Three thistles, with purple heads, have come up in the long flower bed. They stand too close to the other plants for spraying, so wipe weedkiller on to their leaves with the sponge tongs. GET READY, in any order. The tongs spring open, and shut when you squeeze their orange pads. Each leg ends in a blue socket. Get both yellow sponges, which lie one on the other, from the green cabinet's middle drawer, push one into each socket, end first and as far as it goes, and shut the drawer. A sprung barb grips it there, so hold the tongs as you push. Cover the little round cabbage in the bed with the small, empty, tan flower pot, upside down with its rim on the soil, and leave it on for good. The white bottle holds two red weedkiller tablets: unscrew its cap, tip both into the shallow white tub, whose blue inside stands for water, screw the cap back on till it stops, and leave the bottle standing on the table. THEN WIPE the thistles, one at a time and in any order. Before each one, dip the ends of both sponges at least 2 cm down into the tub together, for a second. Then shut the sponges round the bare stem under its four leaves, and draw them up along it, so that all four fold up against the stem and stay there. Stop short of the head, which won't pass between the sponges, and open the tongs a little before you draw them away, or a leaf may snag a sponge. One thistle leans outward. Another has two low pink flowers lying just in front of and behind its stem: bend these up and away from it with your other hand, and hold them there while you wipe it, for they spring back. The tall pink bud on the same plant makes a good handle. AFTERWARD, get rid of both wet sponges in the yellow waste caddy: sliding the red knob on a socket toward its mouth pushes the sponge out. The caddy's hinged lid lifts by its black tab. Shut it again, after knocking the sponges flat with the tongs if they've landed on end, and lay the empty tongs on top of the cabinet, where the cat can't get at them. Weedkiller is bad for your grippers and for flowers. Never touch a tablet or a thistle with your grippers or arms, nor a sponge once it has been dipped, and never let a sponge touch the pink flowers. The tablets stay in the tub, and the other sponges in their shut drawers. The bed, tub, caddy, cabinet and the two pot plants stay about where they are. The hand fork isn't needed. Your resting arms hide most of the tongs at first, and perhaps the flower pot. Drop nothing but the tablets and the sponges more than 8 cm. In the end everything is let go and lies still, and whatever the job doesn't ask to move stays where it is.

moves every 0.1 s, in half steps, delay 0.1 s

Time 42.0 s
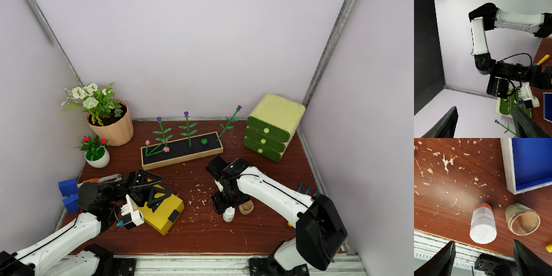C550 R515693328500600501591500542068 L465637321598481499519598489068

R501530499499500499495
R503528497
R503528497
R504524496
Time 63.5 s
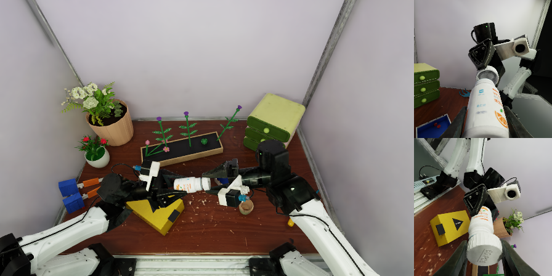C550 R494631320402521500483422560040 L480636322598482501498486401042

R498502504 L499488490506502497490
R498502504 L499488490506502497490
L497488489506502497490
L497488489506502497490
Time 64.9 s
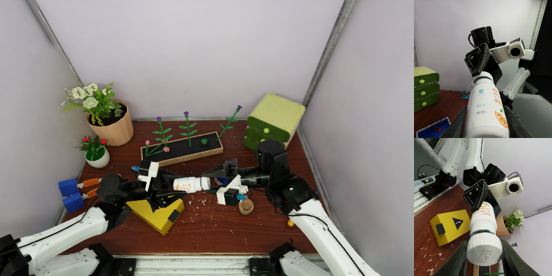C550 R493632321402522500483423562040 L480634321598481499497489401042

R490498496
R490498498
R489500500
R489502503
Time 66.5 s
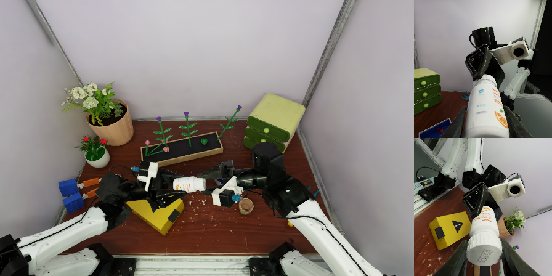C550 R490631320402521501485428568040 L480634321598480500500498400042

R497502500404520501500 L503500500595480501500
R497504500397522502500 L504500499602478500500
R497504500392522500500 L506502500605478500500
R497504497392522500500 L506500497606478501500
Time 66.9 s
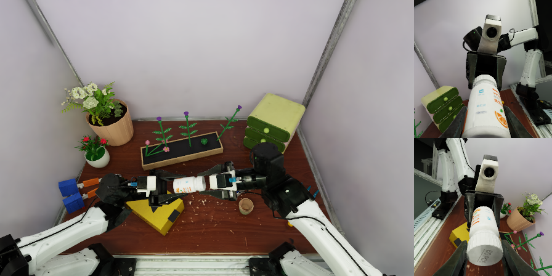C550 R490631320402520502495466594040 L480634321598481500509543410042

R497504497391522502500 L506502497607478502500
R499502499391522502500 L506502500606478501500
R501502504392524500500 L503500503606476501500
R503500503392524500500 L504498502608476500500
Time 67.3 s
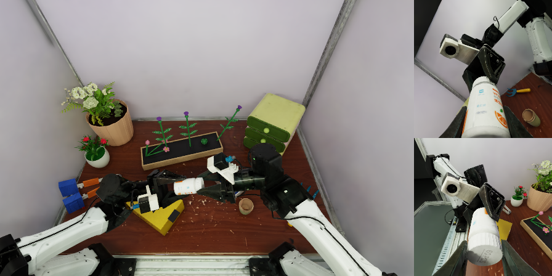C550 R489631320402520501505517598040 L480635321598481500516582445042

R501500501394522502500 L504498502608478500500
R501498501401520501500 L504498502598478501500
R501498501408518502500 L504498502589480501500
R503498500435514501500 L504500502564486500500
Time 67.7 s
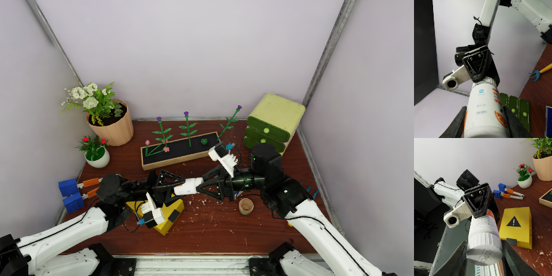C550 R489631320402520502514560579040 L480635321598481500519598491042

R503496500459508500500 L504500504540490501500
R501500499469506499500 L504500502528494501500
R501500499475504499500 L504502502523496501500
R503498497477504499500 L504500499521498502500
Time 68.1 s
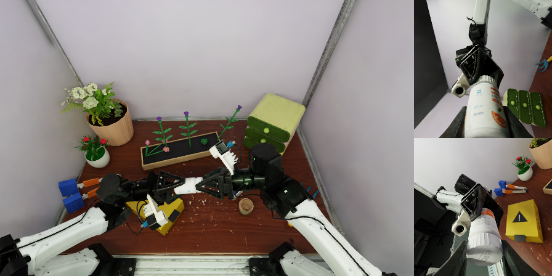C550 R489631321402520503516566573041 L480635321598481502519598499042

R501500499477502499500 L504500499520498500500
R501500499480502500500 L504500499520498500500
R502500496480502500500 L504502499520498500500
R503496494483502500500 L504502499517498500500
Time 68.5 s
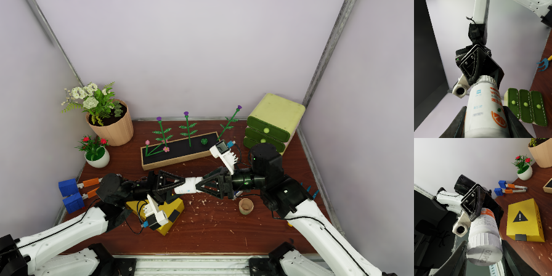C550 R489631321402520504516567572041 L480634322598481502519598500042

R502498496484502501500 L503502497517498500500
R503500497486500500500 L503502497514500500500
R503500497486500500500 L503502497514500500500
R500500497489500500500 L503500497511500500500
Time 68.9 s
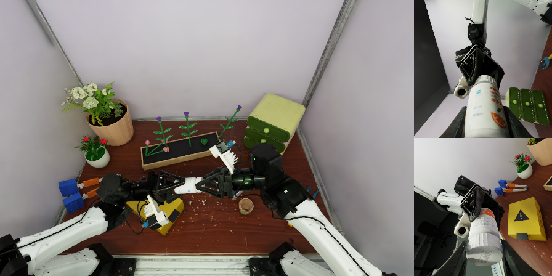C550 R489631321402520504517570569041 L480635322598481502519598503042

R502496496492500500500 L501500499510500499500
R502496496 L500498497507500499500
R500496497
R500494497
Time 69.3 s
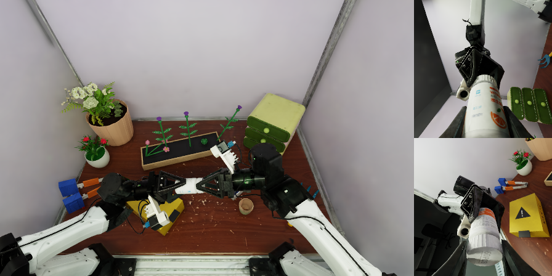C550 R489632321402521504518573565041 L481635322598481501518598507042

R500494497
R500494497 L500496497500500500522
R500494497 L499498499499500499522
R499494499513496502500 L499500501490500501514
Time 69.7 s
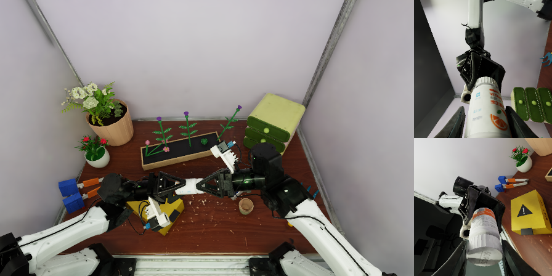C550 R489633321403523503520579558041 L481634320598481498519597516063

R500486497523496503500 L497502511482498501500
R500486497524496505500 L497504511480498502500
R501486499524496505500 L498504510480500502500
R500486500521496505500 L498504507482500501500
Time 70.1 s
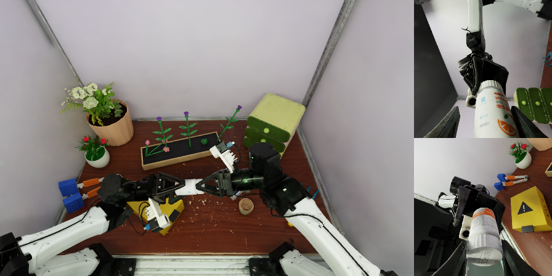C550 R489633321403522502519578559041 L481634320598481498520597515063

R500490500517498503500 L498502507484500501500
R525492501513498502500 L498502507487498501500
R552492500507500502500 L498502507493498501500
R558516500492506488500 L469508505
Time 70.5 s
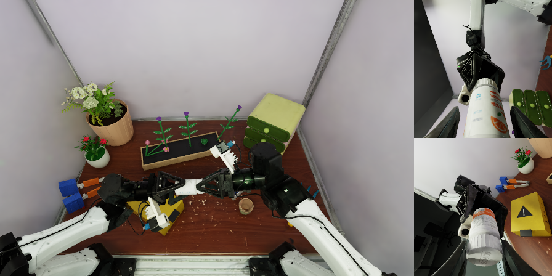C550 R491631321402520503517573566041 L481635320598481499519598509063

R548542493475510477500 L440512504
R526548486472506477500 L446514496
R522570488465510469500 L469520488484508501500
R523586495463514464500 L490522490467512503500
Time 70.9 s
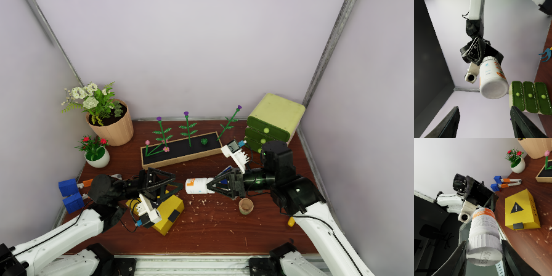C550 R497633320404527505524574562041 L473634323598480504520598507063

R524598499460518455500 L496526498453512506500
R527604499460520450500 L500528506448508506500
R528606495462520445500 L503530511443508507500
R531606492463520444500 L504528513443506507500
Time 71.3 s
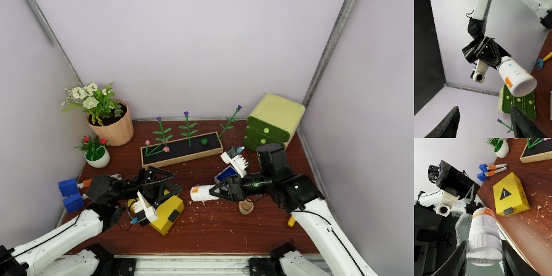C550 R500644320411546506543576549041 L473636324598482505518597484063

R534604492467520443500 L505524517440504507500
R537604492470518440500 L507522521442502506500
R537602492472518439500 L507516524440500504500
R538600494473518437500 L506516527440500504500
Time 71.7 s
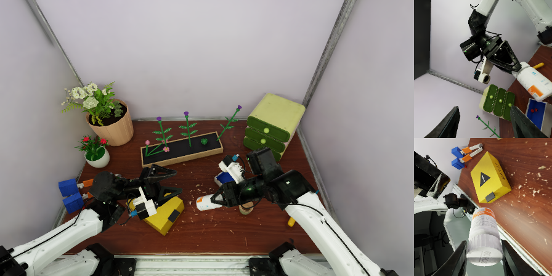C550 R502657319426567504563567538041 L474638326599487508515589457063

R543598495477518436500 L508520528440498504500
R544596497480518436500 L508520528440498504500
R547594497485516435500 L508522526440498504500
R547592497486516433500 L508520526442498503500
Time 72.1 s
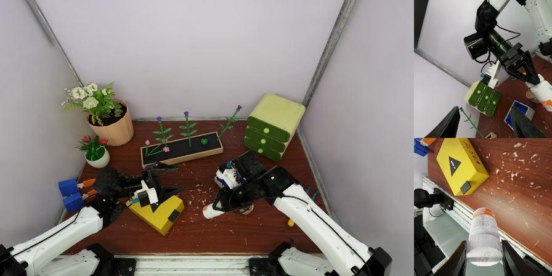C550 R504669319446584501580550533041 L474639330599491512515573434063

R550592497490514432500 L506520527442496503500
R551590496492512430500 L506520527442496503500
R554590493495510431500 L505520526443496502500
R557590490497508431500 L507520524442496500500
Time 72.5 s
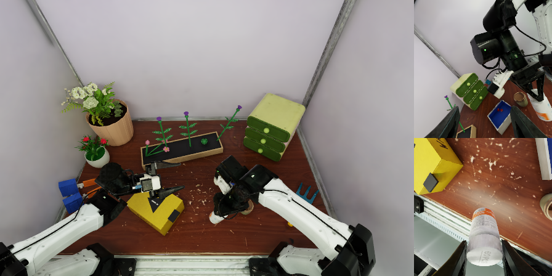C550 R506679319468595500590530532041 L475641333599496516516555418063

R557586490497508442500 L507520521446496502500
R555582489495510452500 L505516520453496500500
R550570491497510462500 L505512517462496501500
R540554492496508470500 L505510511473498501500
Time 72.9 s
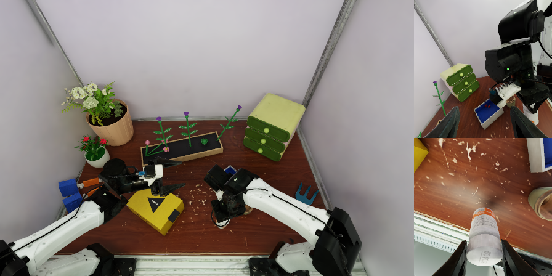C550 R510691318490600500594509533041 L476643336598501520519529406063

R534548492498508477500 L505512511473498501500
R533544491498508480500 L505510511476498501500
R533544488496508482500 L505508511476498501500
R531542487493508481500 L505508511477498499500
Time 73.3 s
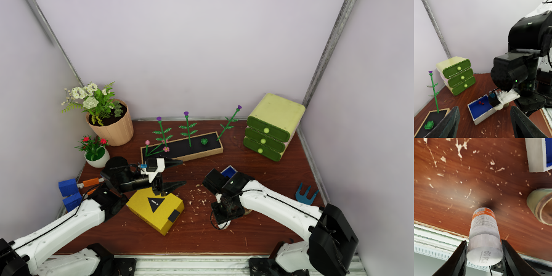C550 R510695318492600502594507533041 L476644338597504522521515403063

R531536487493508481500 L505506509486500500500
R531534487493506481500 L507508510480500500500
R534532487493506481500 L507508513472498499500
R533530485493506481500 L507506513472498499500
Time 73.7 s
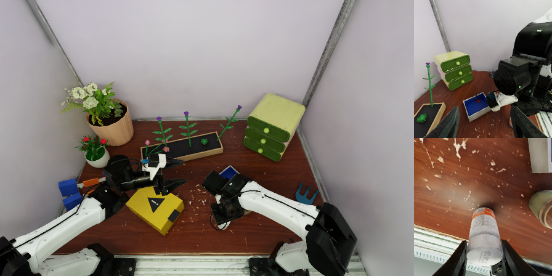C550 R510697319492600502594507533041 L476645340597507523523503403063

R534528484492506483500 L505504509480498500500
R534526484492506483500 L504506504492500500500
R536526482491506481500 L504504502
R536524482492506480500 L504502502
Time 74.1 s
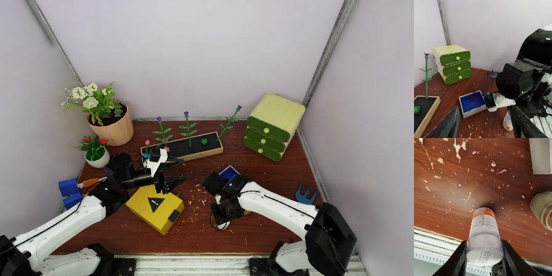C550 R509697319492600502594507533041 L476645341597509524525494403063

R536524482491506481500 L503502500
R533520485493506484500
R524512488495506489500 L501496499
R516504493497504491500 L501496499
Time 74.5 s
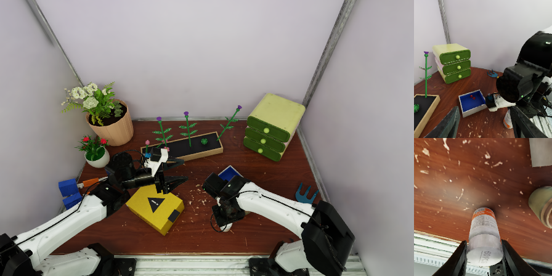C550 R513700317498600500595502531041 L477646341597509524525493403063

R509500497 L501496499
R507500499 L501496499
R506500497 L501496499
R504500499
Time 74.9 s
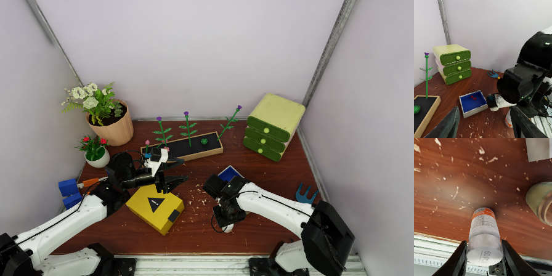C550 R513700317499600500595501530041 L477646341597509524525494403063

hold
hold
hold
R500500500500500500522 L503504506483498500505
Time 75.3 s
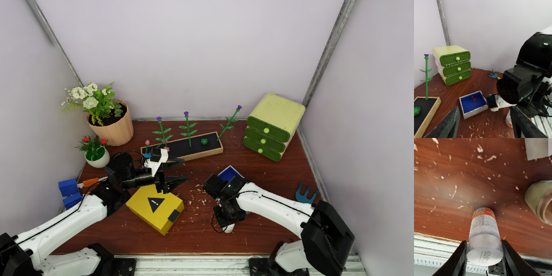C550 R514700317500600499595501530041 L477645341597508524524495403063

R500500500500500500522 L504506513466494499505
R499500501501500501515 L504510518452490499500
R494498503 L504516521442488500500
R493498504 L502524523438486501500
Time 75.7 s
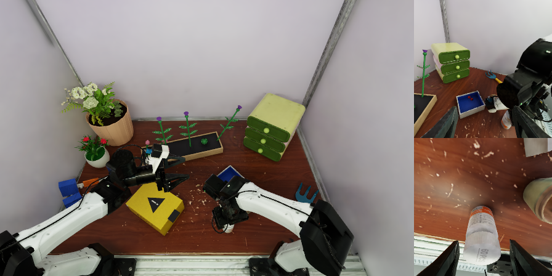C550 R515701317502600499595499530062 L478644343597510524525484404068

R493498504 L502526526435484501500
R497468506503500506500 L501528524438482501500
R500438508503500506500 L499526523442482500500
R503420509504498507500 L498524518450484500500
